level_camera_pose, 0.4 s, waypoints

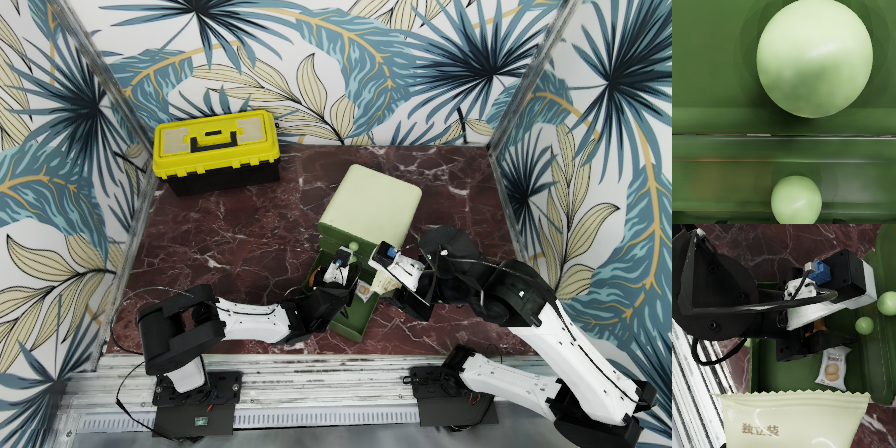R 111 666 248, -58 77 26, 43 2 90, 37. L 33 849 373, 38 37 85, 91 1 -41, 44. Camera 962, 1 86 51, 100 -1 0
R528666312442577526543502590037 L508712343538537585591501459044

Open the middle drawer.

R527665313440575528543500590033 L511712345540536585590500457044
